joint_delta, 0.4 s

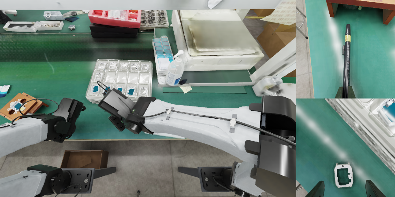R joints 63 113 78 -25 8 16, 239 104 72, 35 37 -86, 71 -70 -2, 58. L joints -10 80 24 -28 -44 -82, 198 394 27, 20 68 -71, 96 -27 2, 8. Camera 57 -4 565, 47 -1 -88, -1 -100 0

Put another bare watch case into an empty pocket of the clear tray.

R499529470540478451501 L506497483502489511492
